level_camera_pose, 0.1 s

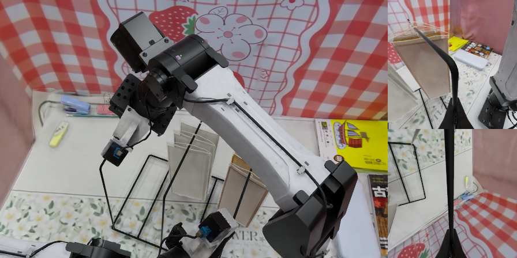R -124 518 365, -50 85 20, -78 -53 32, 3. L 57 578 170, 75 36 56, 59 3 -81, 3. Camera 803, 0 83 56, 100 0 0
R469629341450585520422447532003 L514645292575536556559503419003

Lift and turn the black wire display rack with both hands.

R469623341448582521424443531000 L515636293576532557560501420000
